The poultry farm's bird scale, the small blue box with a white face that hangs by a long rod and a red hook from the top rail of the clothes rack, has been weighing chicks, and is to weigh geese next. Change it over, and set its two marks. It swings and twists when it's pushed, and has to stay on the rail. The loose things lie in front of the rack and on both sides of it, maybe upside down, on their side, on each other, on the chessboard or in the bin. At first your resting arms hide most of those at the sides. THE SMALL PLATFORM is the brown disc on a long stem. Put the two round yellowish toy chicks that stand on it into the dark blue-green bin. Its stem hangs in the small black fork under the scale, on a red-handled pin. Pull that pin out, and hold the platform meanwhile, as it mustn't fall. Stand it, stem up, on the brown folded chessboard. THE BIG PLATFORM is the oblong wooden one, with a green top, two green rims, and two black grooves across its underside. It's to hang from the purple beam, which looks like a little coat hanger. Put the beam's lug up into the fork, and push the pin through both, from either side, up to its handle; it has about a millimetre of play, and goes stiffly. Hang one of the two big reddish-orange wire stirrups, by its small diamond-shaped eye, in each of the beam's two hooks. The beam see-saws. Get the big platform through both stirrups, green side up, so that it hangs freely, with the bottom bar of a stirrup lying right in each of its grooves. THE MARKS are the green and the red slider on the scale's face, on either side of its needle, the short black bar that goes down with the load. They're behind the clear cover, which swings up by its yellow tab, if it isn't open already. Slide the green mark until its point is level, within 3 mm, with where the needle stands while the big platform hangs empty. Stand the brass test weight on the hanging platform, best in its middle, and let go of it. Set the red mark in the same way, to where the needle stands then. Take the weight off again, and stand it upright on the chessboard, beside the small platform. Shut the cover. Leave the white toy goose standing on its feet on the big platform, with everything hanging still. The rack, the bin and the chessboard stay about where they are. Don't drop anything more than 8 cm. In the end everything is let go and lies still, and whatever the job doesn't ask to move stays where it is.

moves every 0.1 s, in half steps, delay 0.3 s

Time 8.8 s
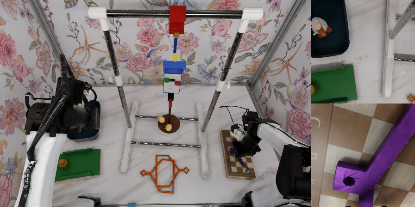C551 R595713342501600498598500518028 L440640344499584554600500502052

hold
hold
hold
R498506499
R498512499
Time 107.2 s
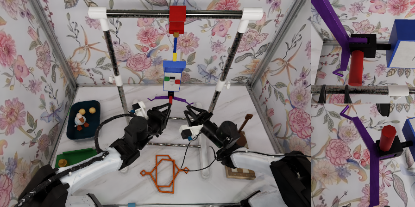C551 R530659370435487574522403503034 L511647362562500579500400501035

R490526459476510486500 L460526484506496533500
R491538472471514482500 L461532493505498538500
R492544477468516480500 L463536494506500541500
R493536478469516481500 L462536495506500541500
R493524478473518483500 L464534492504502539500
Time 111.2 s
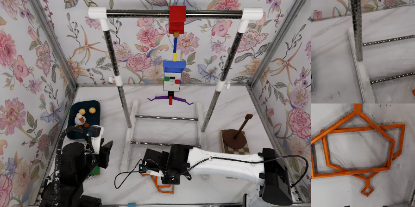C551 R510693318499596529504472596031 L451663335529544585595497469035

R503504458476504488500 L500486503
R503500461476502488500 L500486503
R497500462479502488500 L500490503
R501502464481502489500 L500496503
R505502465482502487500
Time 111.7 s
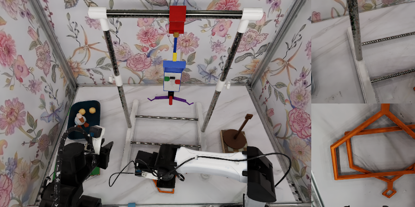C551 R508697312507599514508485599031 L452662335530544585594500467035

R504500466482502490500
R501500467482500490500
R503500468482500490500
R505496472487498491500
R507492476490498493500
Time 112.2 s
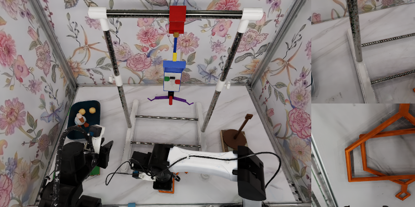C551 R506700309511599505511493599031 L452661335530544585594500467035

R509490480492498494500
R508490481493496495500
R507490483495496494500
R509488484495496494500
R506490487496496495500
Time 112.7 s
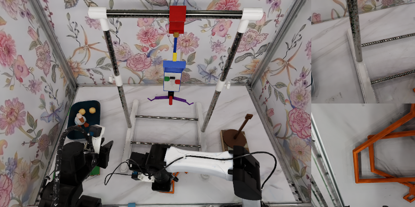C551 R505701307513599501512497599031 L452661335530544585594500467035

R507496490496498495500
R506500495
hold
hold
hold
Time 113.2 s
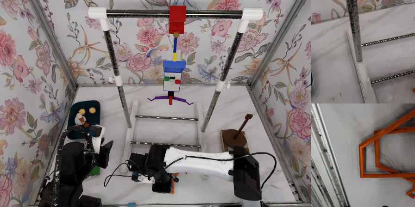C551 R506699306515599499511499599031 L452661335530544585594500467035

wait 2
R509494508504504508500 L509506497497504505500
R520488514508508513500 L518514491492510511500
R533480518512514518500 L528522488489514516500
R537466523517518524500 L529532483482514522500
R533460533521522529500 L524540483480514525500
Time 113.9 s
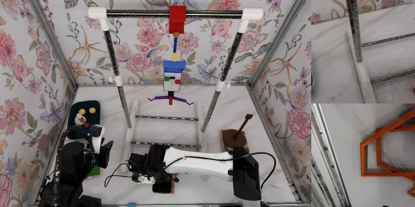C551 R507700305516599499511500599031 L452661335531544584594500466035

R534464538522524528500 L523542482481512528500
R534470538523524526500 L518544481481512528500
R534474538523524526500 L519544479481514531500
R535472537523524526500 L516542480482512529500
R534470538523526526500 L518540481482512529500
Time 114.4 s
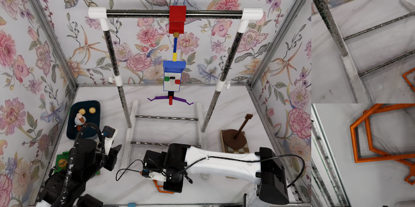C551 R514695306506600503518496598031 L460664333536553577589506454035

R533470540525526527500 L518540478482514529500
R536472540525526527500 L516538480482512529500
R536472540523526526500 L514538480483512527500
R536470540523526526500 L515536479483514527500
R533470540523526526500 L514536480483512527500
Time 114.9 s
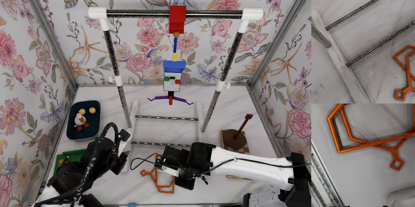C551 R523690310493599514532489594031 L468670330536567565580514441035

R536474540523526526500 L515534479483514527500
R536474540523526526500 L516534477483514527500
R536472540523526526500 L514536476483516527500
R534470538525524527500 L514536476483516527500
R534470538525524527500 L514534476485516529500
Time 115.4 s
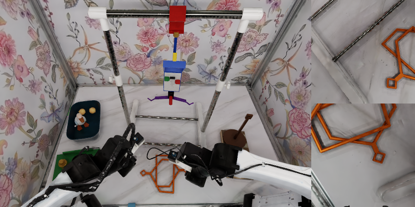C551 R531685315483595525545484588031 L474676327532577554570518431035

R534472538523526526500 L514532476484518530500
R533472540523526526500 L514534476484518530500
R533472540523526526500 L512534476483518532500
R534470538523526526500 L513534475483520532500
R536468540525526527500 L512534472481520531496
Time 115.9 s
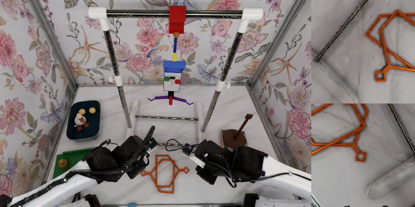C551 R539681319474589537557483580031 L481681324526587543560520422035

R536468540525524527500 L511534471482522529500
R536468540525524527500 L509534470482522529500
R534468538525524527500 L510532468479522530500
R533466537525522527500 L512532469479522530500
R533466537525520527500 L510532468479520530500
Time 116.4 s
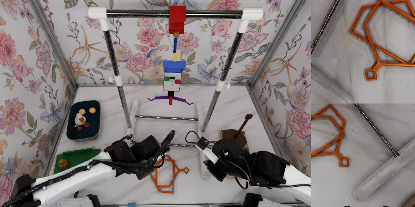C551 R547676323469581549569483570031 L488686322517593533547521415032

R533464537525520527500 L507534466478522531500
R529462535525518527500 L505532465480522532500
R528464534526516525500 L506532467479522534500
R528462534528516527500 L504532466479522534500
R528460534528514527500 L502532465477522533500
